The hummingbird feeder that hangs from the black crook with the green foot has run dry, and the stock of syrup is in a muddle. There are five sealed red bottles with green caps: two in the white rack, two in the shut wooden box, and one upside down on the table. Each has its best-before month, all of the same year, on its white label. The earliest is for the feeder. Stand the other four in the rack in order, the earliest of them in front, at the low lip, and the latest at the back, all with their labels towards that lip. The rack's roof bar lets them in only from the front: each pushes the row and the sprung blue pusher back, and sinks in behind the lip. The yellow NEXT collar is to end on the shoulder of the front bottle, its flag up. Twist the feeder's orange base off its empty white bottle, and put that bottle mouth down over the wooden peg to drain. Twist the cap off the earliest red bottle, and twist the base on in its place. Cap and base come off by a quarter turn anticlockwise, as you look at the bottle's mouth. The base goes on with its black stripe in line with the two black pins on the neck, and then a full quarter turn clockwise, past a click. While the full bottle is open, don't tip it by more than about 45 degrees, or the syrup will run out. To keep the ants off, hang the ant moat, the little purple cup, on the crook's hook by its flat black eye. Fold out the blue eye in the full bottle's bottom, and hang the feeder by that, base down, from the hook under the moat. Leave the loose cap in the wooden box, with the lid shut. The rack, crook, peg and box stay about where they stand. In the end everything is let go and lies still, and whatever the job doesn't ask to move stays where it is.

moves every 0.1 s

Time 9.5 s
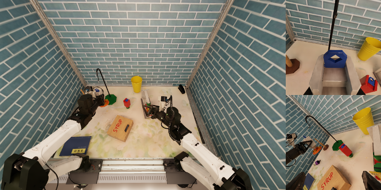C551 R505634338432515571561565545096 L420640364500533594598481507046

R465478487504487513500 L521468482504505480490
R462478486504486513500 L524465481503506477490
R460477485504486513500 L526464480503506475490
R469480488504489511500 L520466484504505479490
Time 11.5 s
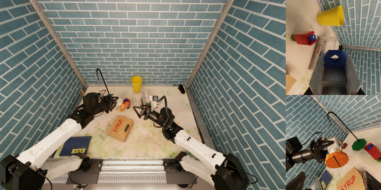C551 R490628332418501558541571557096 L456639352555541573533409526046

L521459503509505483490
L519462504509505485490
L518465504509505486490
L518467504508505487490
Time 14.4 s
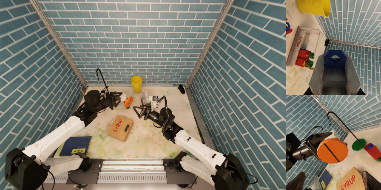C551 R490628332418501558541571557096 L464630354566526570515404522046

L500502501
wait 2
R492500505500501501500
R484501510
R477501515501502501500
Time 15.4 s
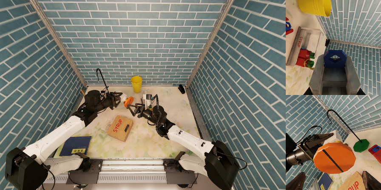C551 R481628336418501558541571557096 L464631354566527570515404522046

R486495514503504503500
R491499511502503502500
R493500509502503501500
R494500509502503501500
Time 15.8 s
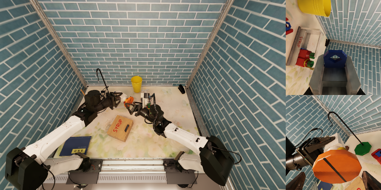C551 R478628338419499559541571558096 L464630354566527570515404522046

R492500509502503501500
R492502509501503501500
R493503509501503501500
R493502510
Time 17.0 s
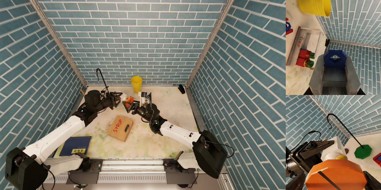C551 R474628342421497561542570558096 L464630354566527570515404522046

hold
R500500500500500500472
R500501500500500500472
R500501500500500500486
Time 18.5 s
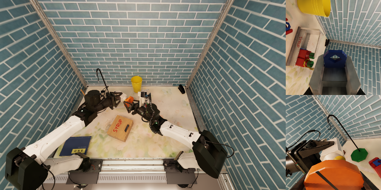C551 R474628343422496562549558565077 L464630354566526570515404522046

R499501499539501470490
R499501499541501468490
R499501499542501467490
R500501499543502467490
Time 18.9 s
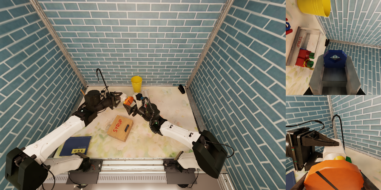C551 R474629342421496561561513579077 L464630354566526570515404522046

R500501499543502467490
R500501499543502467490
R500501499543502467490
R500501499543502466490
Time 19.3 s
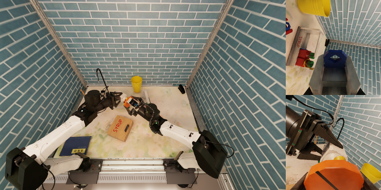C551 R474629343421496561557461572077 L464630354566526570515404522046

R500501499543502466490
R500501499531501476490
R500501500519501485490
R505502498509501492490
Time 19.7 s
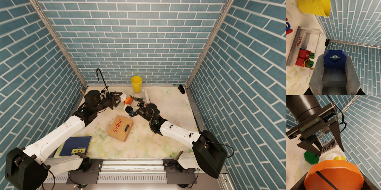C551 R474630343420497560544429555077 L464630354566526570515404522046

R510502496504501496490
R515502492
R519502489
R516502492
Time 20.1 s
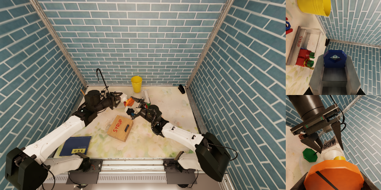C551 R477630341420496560543426553077 L464630354566527570515404522046

R514502493
R514503495
R515504495
R515503495
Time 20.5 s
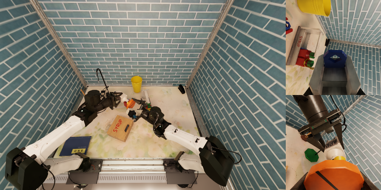C551 R479630338419496558542426553077 L464630354566527570515404522046

R515502496
R516503497498502500490
R515504498497502499490
R513505500497502499490
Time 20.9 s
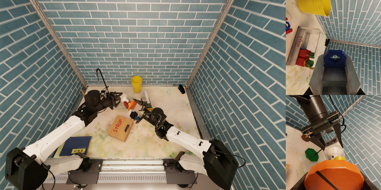C551 R481629336419496558542426553077 L464630354566526570515404522046

R510504501497502499490
R509505502497503499490
R508506502497503499490
R508505502498503500490
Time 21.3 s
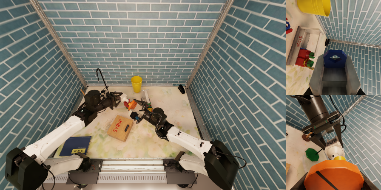C551 R481629335418496558541426553077 L464630354566526570515404522046

R508504502498503500490
R507503502498503500490
R505500502
R503500502
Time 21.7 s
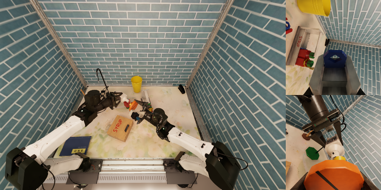C551 R483630335419497559542426553077 L464630354566526570515404522046

R502502502
R501502502
R501502501
R500501501
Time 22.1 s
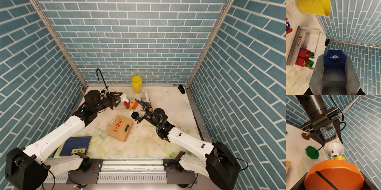C551 R483630336420497560542427554077 L464630354566526570515404522046

hold
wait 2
R508507500495502498490 L485500498503498506490
R517515500490504495490 L470500496505496512490
R520517500488505494490 L463500495506495514490
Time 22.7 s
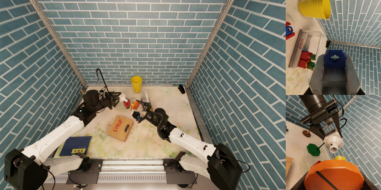C551 R486632336422502562543429556077 L460630355564527572518404520046

R523521499485507493490 L457500494507495518490
R525527499482507491490 L456503494507496521490
R521527499484506492490 L463508495504497520490
R523528499483507491490 L462508497504497521490
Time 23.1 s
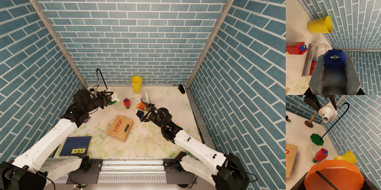C551 R494637336427516567543434562077 L447629355554531578532407515046

R524528498481507491490 L461505499505498522490
R522523498483507492490 L465501499505498519490
R524519498483507493490 L464496500507498520490
R525516498483507493490 L463491501509499521490
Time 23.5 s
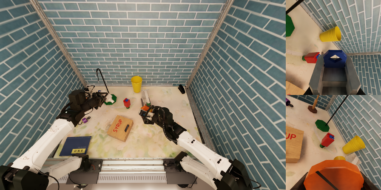C551 R502647335435535568543443570077 L435633357544538582548413514046

R522511498486506494490 L467489501508499519490
R521513496485505494490 L464488504509499520490
R521516494483505494490 L464489505509499521490
R518513495485504495490 L467490505508499519490
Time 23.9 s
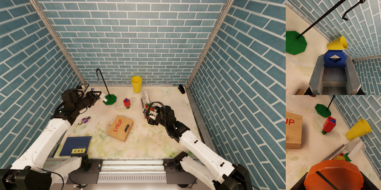C551 R511653335445550567546451574077 L422631359533538586562422510046

R518514494484504494490 L466492508507499520490
R518517494483504494490 L465493511507499521490
R516516496484503495490 L467494512506499519490
R517518495484503494490 L466495514507498520490
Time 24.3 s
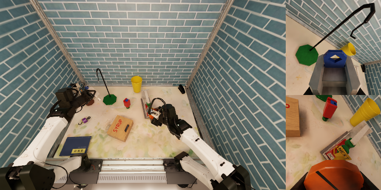C551 R518658335454563563549459577077 L411632363524539589574433509046

R518518494483502493490 L464491517508498521490
R516514495486502494490 L467488516509498519490
R517514495486502494490 L464486519510498520490
R518516494485502493490 L462485521511498521490
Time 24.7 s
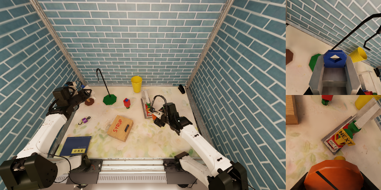C551 R525664334463575555552468579077 L400632367515538591584446509046

R517514495486502494490 L465484521510498520490
R519514496485503493490 L464484523510498521490
R522516496485503492490 L463483524511498522490
R521515496486503492490 L464482523511498521490
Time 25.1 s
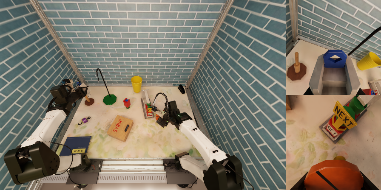C551 R532669334472584546556476579077 L389632374506534594592460508046

R521516495485503492490 L463483524511497521490
R521516494484503492490 L463482526511497522490
R520515495485503493490 L464480527511497521490
R521515495485503493490 L463481529510497521490
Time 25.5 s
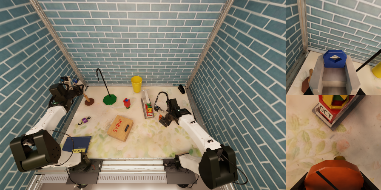C551 R540674334481592536561482577077 L378632382498528596597476509046

R520516493484503493490 L463480530510496521490
R521516494484503493490 L463481531510496522490
R525519493481504492490 L465483528511496521490
R529522492479505491490 L466484524512495519490
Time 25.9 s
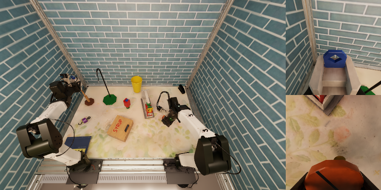C551 R547680334490597522566489574077 L368632391491521597599492511046

R530523492478506491490 L479499514508497513490
R529524490478506491490 L491511507504499508490
R521516489482503494490 L498511502502500505490
R513521489487501496490 L500512500500500503490
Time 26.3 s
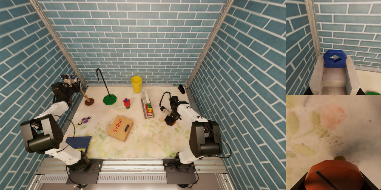C551 R556687335500600507572495569077 L365635394488516598599498512046

R507527488490500498490 L499510500
R503533490492499499490 L501502501
R501536489493499500490 L503495501501501501490
R499525492495498501490 L503495501
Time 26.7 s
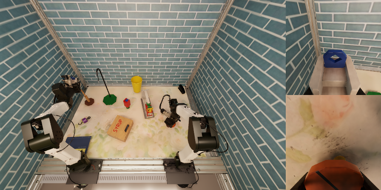C551 R557696333501600503572497569077 L365635394488516598599498512046

R499513492495498501490 L502496501
R499506491495498501490 L501495501
R496502491494497501490 L501495501
R493499492495496502490 L501495501
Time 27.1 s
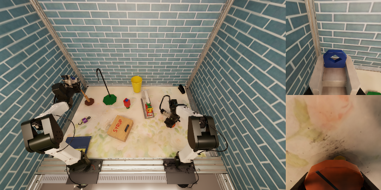C551 R557697334501600504573496569077 L365635394488516598599498512046

R493499492495496502490 L501495501
R495499492495497502490 L501496501
R495500492495497502490 L501499501
R495499492495497502490 L501503501
R495500492495497502490 L501506501
R495499492495497502490 L501509501
R495499493495497502490 L501513500
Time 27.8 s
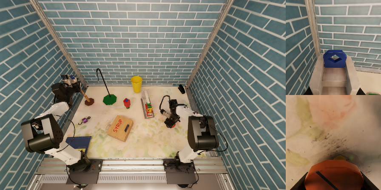C551 R557697333500600503572498569077 L365634394488513598599499512046

R496500495496498501519 L501518500
R497501496497498501519 L501523500
R498502497498499500514 L501523500497501500490
R499502497 L501519500
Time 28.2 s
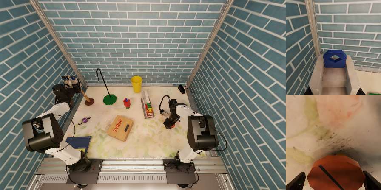C551 R556696332499600500571500571095 L365636394488513598599499512046

R500502499 L501515500
L501512499
L501512499
L501513499
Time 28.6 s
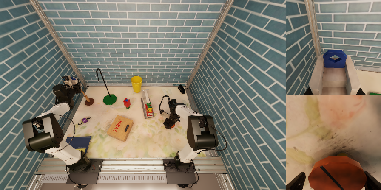C551 R556697332499600499571501571095 L365637394488513598599500512046

L501512499
L500511500
L500509500
L500507500
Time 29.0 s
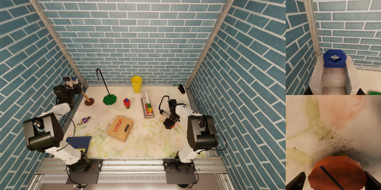C551 R556697332499600499571501571095 L365638394489513598599500511046

L499505499
L499503499
hold
hold
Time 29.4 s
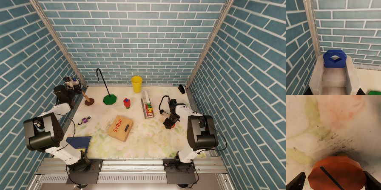C551 R556697332499600500571501571095 L365639394489514598599500511046

hold
hold
hold
hold
hold
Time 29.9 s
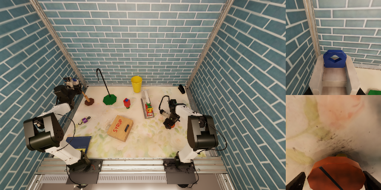C551 R556697332500600500571500571095 L365640394489515598599500511046

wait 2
R500485497 L500506500
R500470495498500500500 L500514500
R500456495 L500521500
R500458499 L500517501
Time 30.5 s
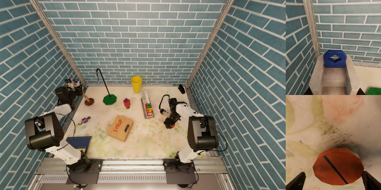C551 R556693331500600497571502571095 L365643394489517598599499511046

R496456500503500502500 L500515502
R492456497502500503500 L499512501503500501490
R489451500503499504500 L499517501
R483446504507499506500 L499517501
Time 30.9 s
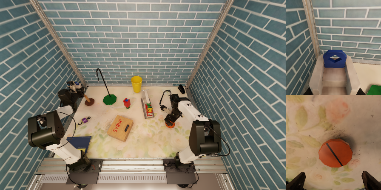C551 R556681333499600500570501571095 L366649394490517598599499511046

R480446505508499507500 L500514501
R478448505508499508500 L500511501
R483461503506499507500 L499507501
R479465507506499508500 L498506501
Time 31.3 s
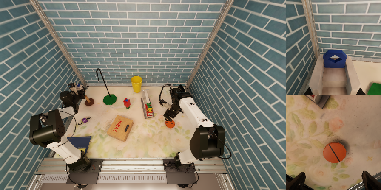C551 R551667336494599508569498572095 L366654394490517598599499510046

R474466510507499509500 L498506501
R467461517510498510500 L499507501
R474471514508499509500 L499506501
R473475514507499509500 L499503501
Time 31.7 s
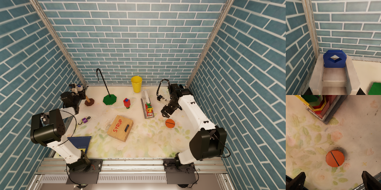C551 R544659340488598516568496574095 L366656394490516598599499510046

R470477516507499510500 L499502501
R463472521509498511500 L499502501
R467474520509498510500 L499502501
R465477521510498511473 L499502501
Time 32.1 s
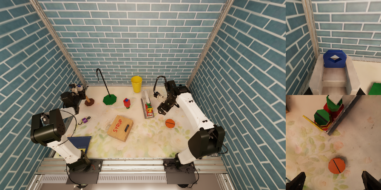C551 R535654345481596521566497575089 L366656394490515598599499510046

R462479523510498512473 L499502501
R455478526511497513486 L499502500
R462479524511498512500 L499502500
R460481525511498512500 L499502500
